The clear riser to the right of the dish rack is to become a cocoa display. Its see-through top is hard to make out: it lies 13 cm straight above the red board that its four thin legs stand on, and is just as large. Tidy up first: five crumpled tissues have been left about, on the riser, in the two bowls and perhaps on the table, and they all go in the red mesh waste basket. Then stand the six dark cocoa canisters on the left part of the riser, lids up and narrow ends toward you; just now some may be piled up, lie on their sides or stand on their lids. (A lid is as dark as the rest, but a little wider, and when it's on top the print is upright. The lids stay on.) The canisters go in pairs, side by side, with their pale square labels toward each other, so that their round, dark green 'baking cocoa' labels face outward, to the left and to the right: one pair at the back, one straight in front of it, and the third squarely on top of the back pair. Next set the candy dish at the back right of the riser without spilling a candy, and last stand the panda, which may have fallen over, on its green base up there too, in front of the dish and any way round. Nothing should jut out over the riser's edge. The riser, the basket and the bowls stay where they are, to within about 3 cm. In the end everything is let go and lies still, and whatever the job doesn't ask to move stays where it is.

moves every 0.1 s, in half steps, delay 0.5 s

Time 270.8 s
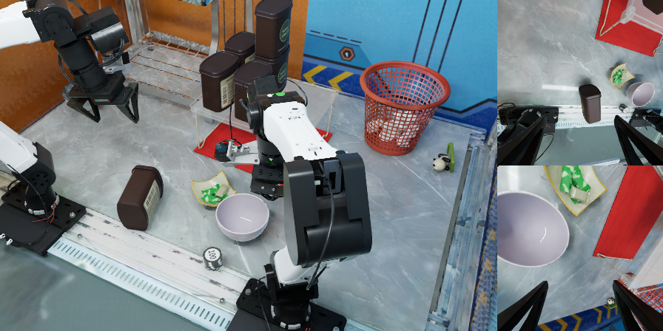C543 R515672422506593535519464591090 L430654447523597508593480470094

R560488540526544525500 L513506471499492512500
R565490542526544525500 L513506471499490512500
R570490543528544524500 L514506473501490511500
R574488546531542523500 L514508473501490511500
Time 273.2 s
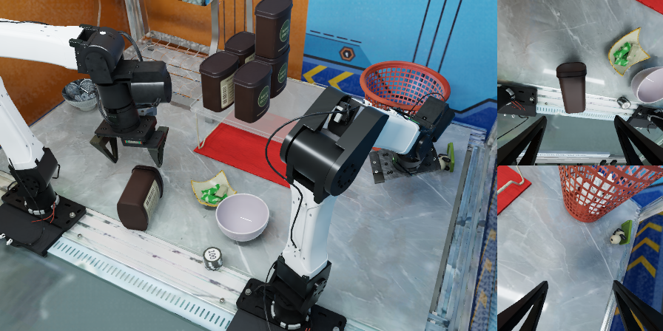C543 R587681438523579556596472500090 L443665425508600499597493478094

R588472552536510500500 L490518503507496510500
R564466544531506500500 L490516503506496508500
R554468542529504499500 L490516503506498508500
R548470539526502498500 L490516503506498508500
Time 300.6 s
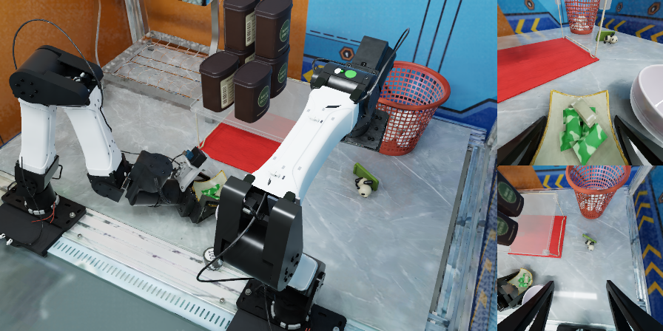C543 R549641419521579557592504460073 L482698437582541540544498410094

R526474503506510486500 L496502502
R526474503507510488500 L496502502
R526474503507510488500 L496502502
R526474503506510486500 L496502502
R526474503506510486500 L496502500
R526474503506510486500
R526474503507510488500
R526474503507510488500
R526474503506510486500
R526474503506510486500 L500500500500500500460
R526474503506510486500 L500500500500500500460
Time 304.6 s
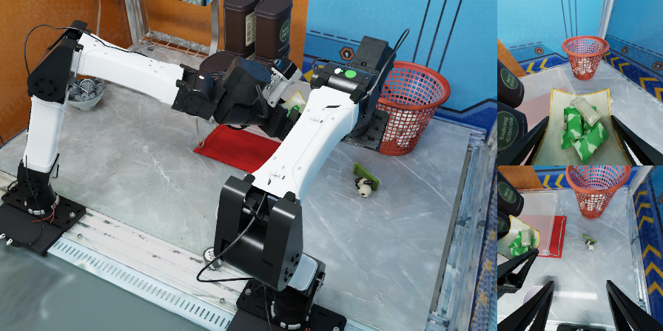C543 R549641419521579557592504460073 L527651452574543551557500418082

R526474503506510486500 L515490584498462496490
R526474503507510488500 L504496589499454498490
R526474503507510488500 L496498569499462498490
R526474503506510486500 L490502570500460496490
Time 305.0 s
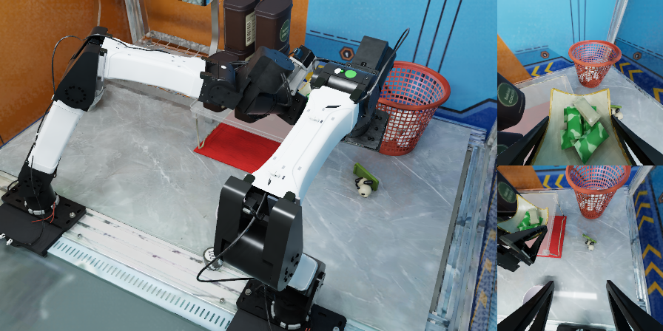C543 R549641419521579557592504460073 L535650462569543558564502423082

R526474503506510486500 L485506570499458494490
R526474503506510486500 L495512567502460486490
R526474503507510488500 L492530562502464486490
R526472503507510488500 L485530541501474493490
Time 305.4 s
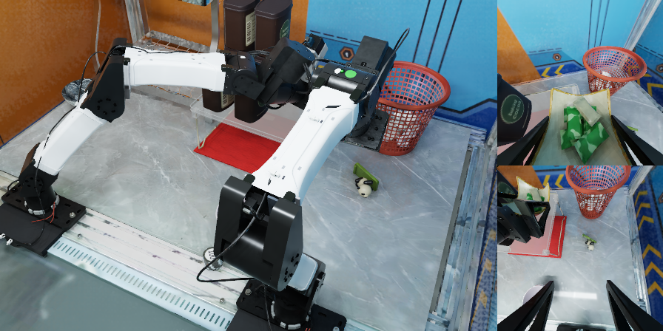C543 R549641419521579557592504460073 L540649474559543569575501434082

R526474503506510486500 L492526524500484491490
R526474503506510486500 L495514512502490490490
R526474503506510486500 L495502509503494487490
R526474503507510488500 L493476508504494485490
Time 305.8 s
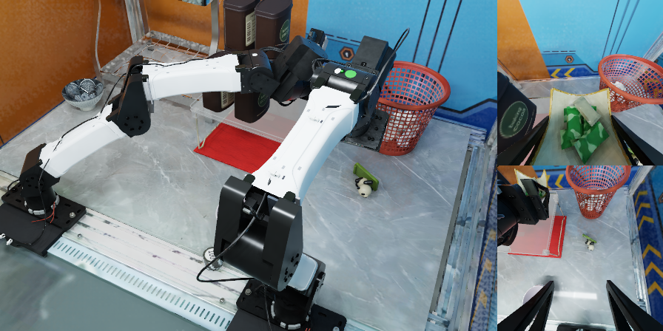C543 R549641419521579557592504460073 L541652484548541577585498448082

R526474503507510488500 L492468506503496487490
R526474503506510486500 L492474506502496490490
R526474503506510486500 L492476506501496493490
R526474503506510486500 L489482505
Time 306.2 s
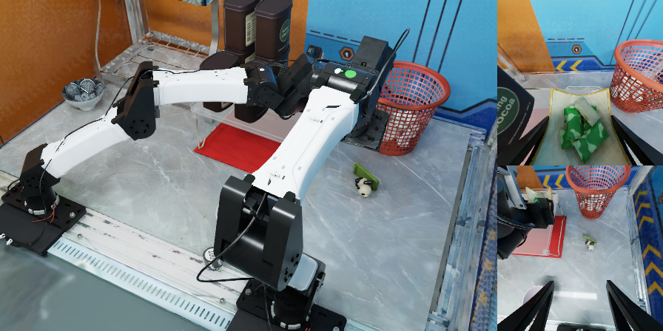C543 R549641419521579557592504460073 L540664487542543580588501453082

R526474503507510488500 L489488505500496500490
R526474503507510488500 L488488503
R526474503507510488500 L488492503499498503490
R526474503506510486500 L488498503
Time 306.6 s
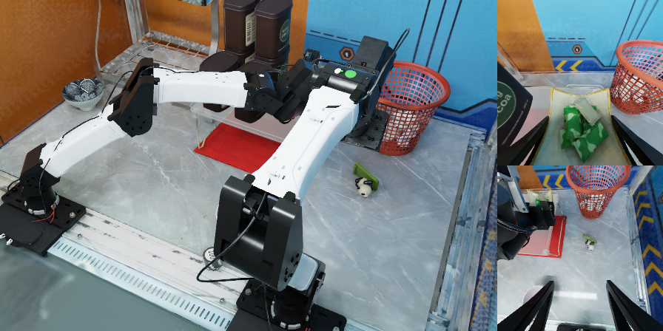C543 R549641419521579557592504460073 L540665487543541581589499454082

R526474503506510486500 L488498503
R524474504507510488500 L488498503
R522474505507510488500 L488498503
R521474506508508489500 L488498503
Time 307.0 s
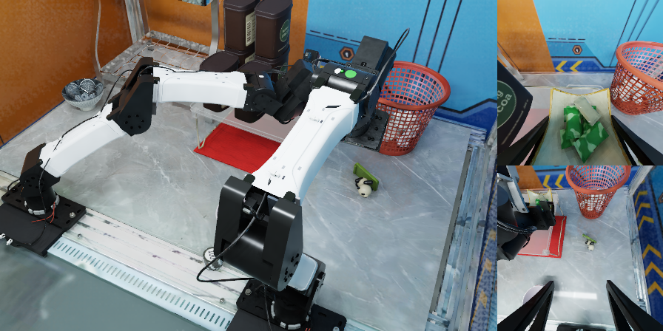C543 R549641419521579557591504460073 L539665487543541581589498454082

R521474506508508489500 L488498503
R519474506508508489500 L488498503
R519472506508508489500 L490498503
R519472506508508489500 L490498503
R519472506508506489500 L490498503
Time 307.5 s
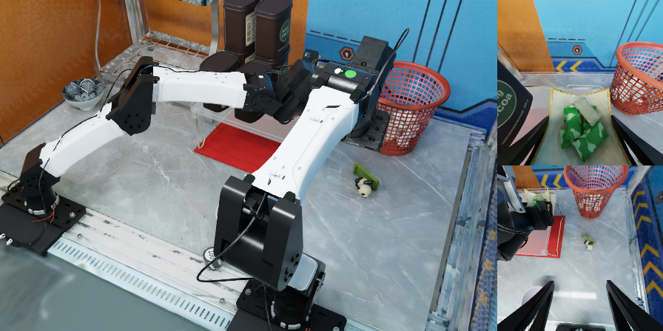C543 R549641419523579557591503459073 L539665487543540581589498454082

R518474505508506489500 L490498503
R518474505508506489500 L490498503
R518474505508506489500 L490498503
R518476505508506489500 L490498503
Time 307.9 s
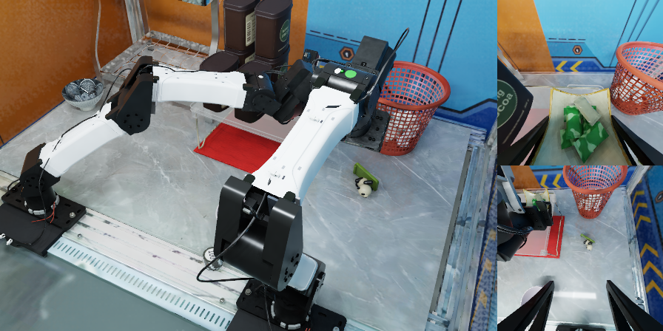C543 R549641419523579557591503458073 L539665487543540581589498454082

R518476505508506489500 L490498503
R519476506508506489500 L493498504
R519476506506508490500 L495498503
R519476506506508490500 L495498503
R519476506506506490500 L495498503
R519476506506506490500 L496498502
R519478506506506490500 L497496504
R519478506506506490500 L497496504
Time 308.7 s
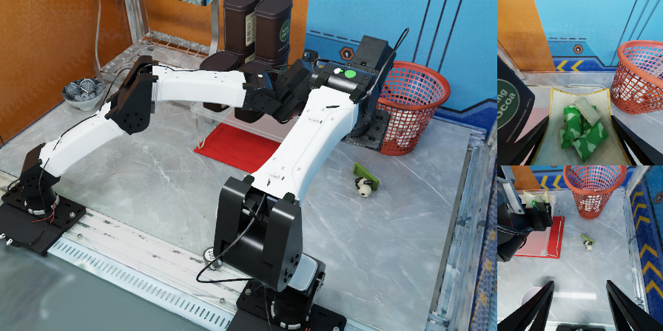C543 R549641419523579557591503458073 L539665487542541581589499454082

R519478506506506490500 L497496504
R519478506506506490500 L497496504
R519478506506506490500 L497498504
R519478506506506490500 L497498504
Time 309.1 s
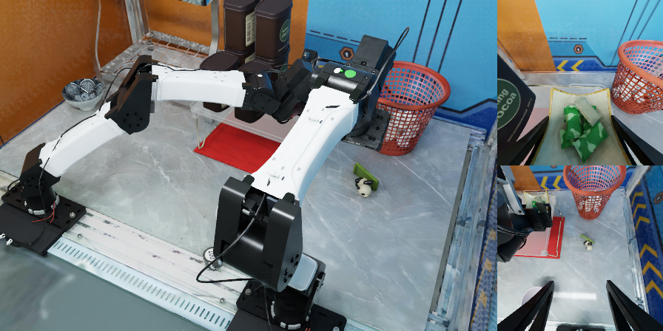C543 R549641419523579557591503458073 L538665487542541581589499454082

R516480505506506490500 L497498504
R513486505505504493500 L497498504
R508492503 L497496504
R504494500 L497498504
R504496500 L498498501
R504496498
R502496499
R508486503504504494505 L499486503499498498514
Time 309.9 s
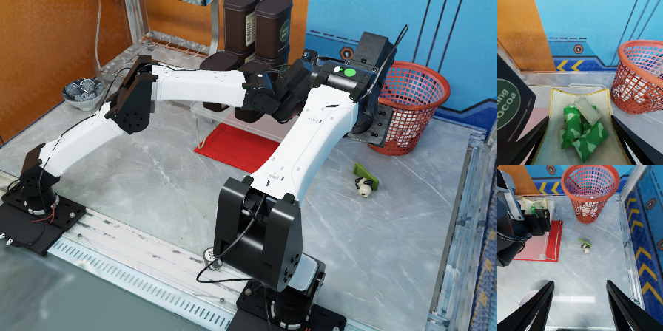C543 R551639419527577558590501457073 L538665487542541581589499454082

R516476505506508490505 L500474504502498495512
R518476505506508490500 L504474498502498495511
R513482505505506493500 L513472489502500490500
R508490503503504496500 L510464479503500487500
R507494501 L505460473503500487500
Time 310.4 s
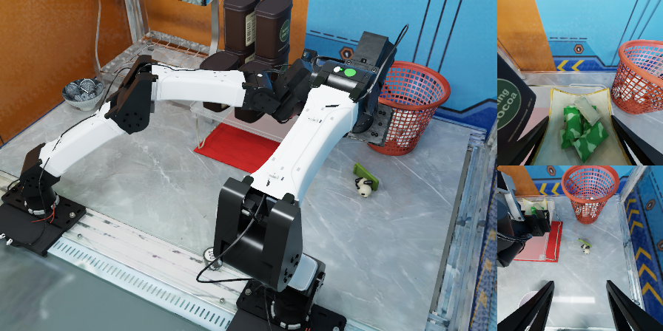C543 R551638420527576558590501457074 L538665487542541581589499454082

R507500505504508498500 L499454456500500491500
R508508507503510496500 L491440442499502494500
R509516509505514496500 L498418428496510493500
R509528509503514496500 L504400422491518491500
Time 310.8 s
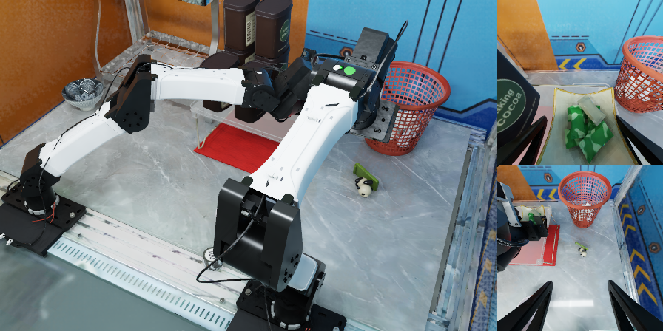C543 R553636420532574559589498454077 L537665488540543581589502455093

R508528507501514497500 L509402431490520489500
R508526507503516496500 L514396437487524486500
R509526509505516496500 L515396439487528486500
R509532509505516496500 L516392437486532485500
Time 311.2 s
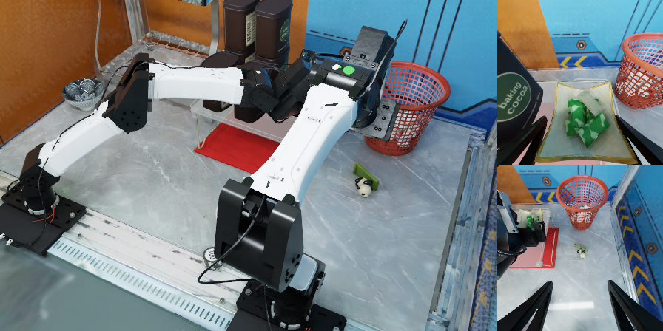C543 R554635421534573559588498452077 L535664484539545580589503455093

R509534509505518496500 L503390434489534487500
R508534512506518495500 L489388432494536492500
R507534510506518495500 L481390434496536493500
R507534510508520494500 L464410444499532498500
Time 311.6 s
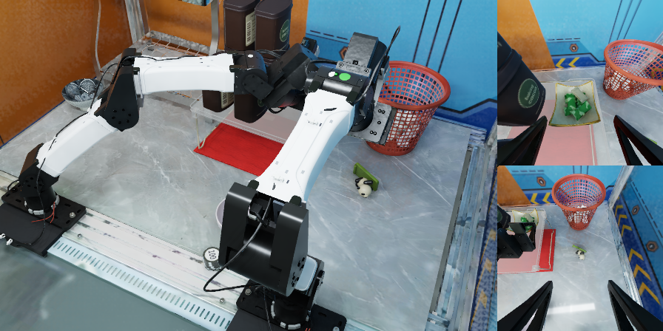C543 R554639422539572558585496448077 L535651476546549574585500447093

R508534512510520493500 L450432453501530502500
R507532510510520493500 L447450461500528504500
R509530509510520493500 L445458474501524502500
R509528509510520493500 L443460484500522500500
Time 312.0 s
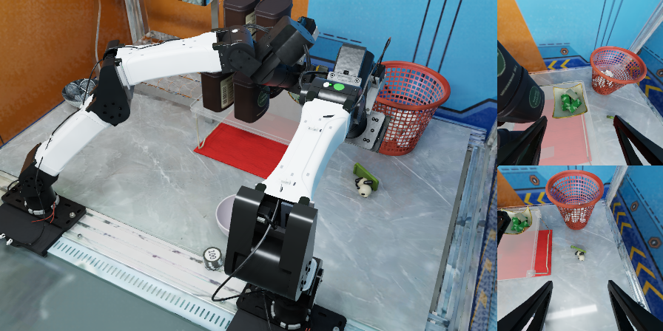C543 R554644424542571556582496443077 L533639471555552565578495438093

R509528509510520493500 L440468492500518500500
R509530509510518493500 L439468503499516498500
R511532508510518493500 L437472509499514498500
R508534507510518493500 L437478509499512498500
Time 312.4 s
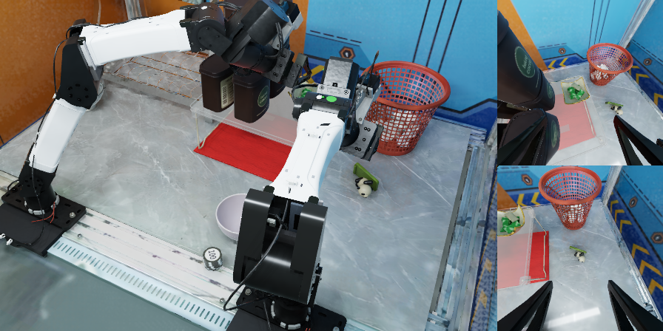C543 R554650426548569555578495438077 L522631466559556558571498429093

R508534507510518493500 L438482510499512498500
R507534510510518493500 L437486509500512500500
R509534509510518493500 L436488511500512500500
R508532507510518493500 L436488509498510501500
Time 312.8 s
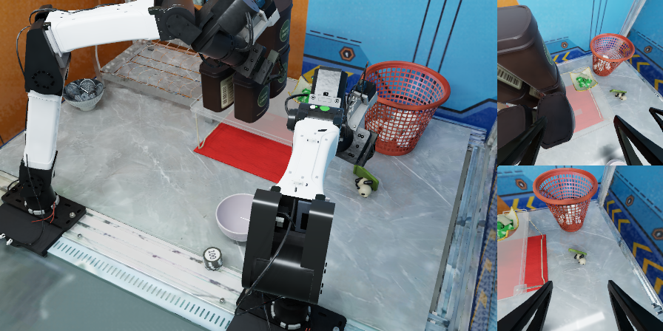C543 R554654427553565554574496433077 L508630466559561554567502425093

R508530507512518492500 L434490510498508501500
R510530506512518492500 L436494509498508501500
R510532506512518492500 L434498510499508503500
R509532505512518492500 L434500510497506504500
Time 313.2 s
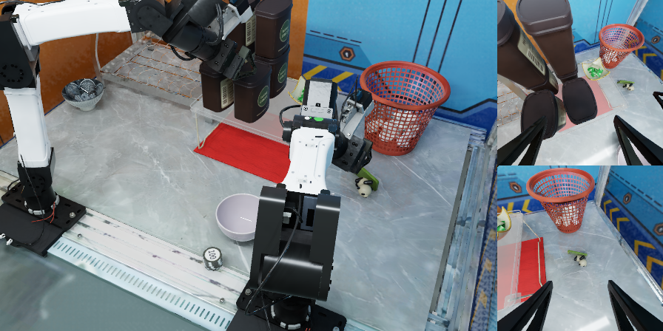C543 R554659429557562554570497429077 L494630469557564552565503424093

R507530505513516494500 L436498511496506502500
R509528505513516494500 L435500512496504502500
R510528506513516494500 L435502512496504502500
R510530506512516492500 L436504511496502502500
